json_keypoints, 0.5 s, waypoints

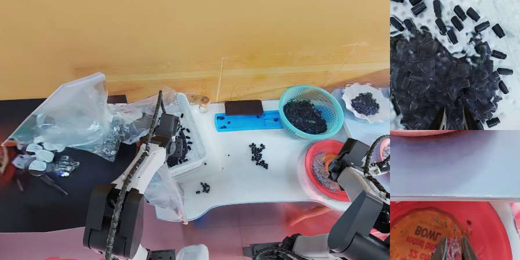R 228 -511 52, 2 -67 -74, -100 -2 -1, 18. L 386 131 49, 36 -3 -93, -9 -100 0, 21. Camera 48 52 844, 46 -2 -89, -6 -100 -1
{"right": {"points": [225.7, -429.8, 140.7, 247.4, -510.5, 52.4, 209.6, -511.1, 51.9]}, "left": {"points": [342.7, 135.0, 161.1, 384.3, 110.5, 49.3, 388.0, 151.6, 49.3]}}

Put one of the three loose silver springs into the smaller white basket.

{"right": {"points": [227.0, -440.1, 120.4, 247.1, -518.7, 30.1, 210.3, -519.8, 30.3]}, "left": {"points": [342.3, 135.1, 160.9, 383.9, 110.1, 49.1, 387.7, 152.3, 49.1]}}
